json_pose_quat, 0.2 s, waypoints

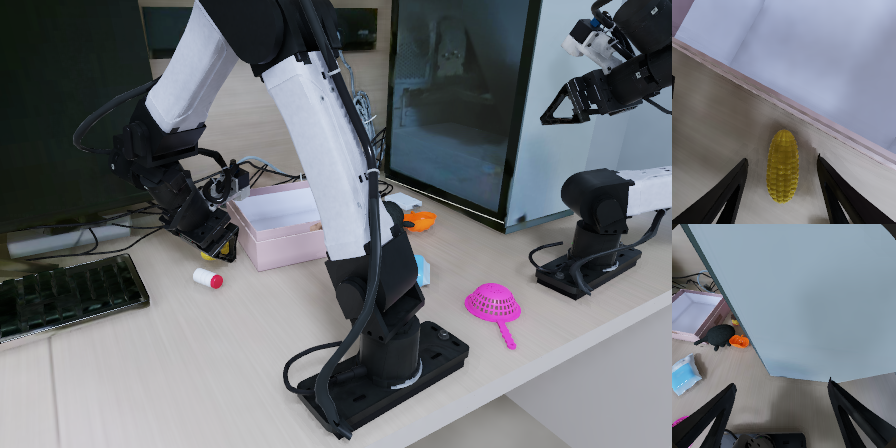R 111 -253 230, 83 -2 -55, 0 -100 3, 92. L 392 250 20, 29 -44 -85, -94 -32 -15, 67. Camera -304 495 377, 75 -53 -41, -58 -82 0
{"right": {"position": [0.111, -0.253, 0.230], "rotation": [0.014, 0.881, 0.007, 0.474], "gripper": 0.092}, "left": {"position": [0.392, 0.250, 0.020], "rotation": [0.096, 0.772, -0.574, 0.256], "gripper": 0.067}}

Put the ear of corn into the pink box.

{"left": {"position": [0.391, 0.250, 0.019], "rotation": [0.093, 0.773, -0.575, 0.253], "gripper": 0.027}}
